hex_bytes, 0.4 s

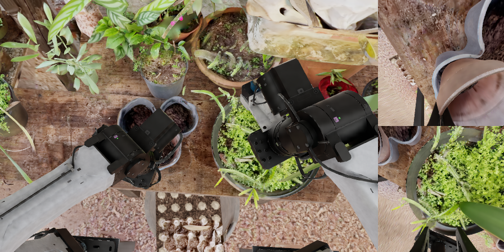R 153 575 174, -8 98 18, 89 -1 46, 36. L -92 702 167, 6 98 17, 36 -18 92, 3. Camera 797, 0 94 35, 100 0 0

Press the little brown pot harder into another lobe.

8008008008008008009EB8077ED8368078098009EF
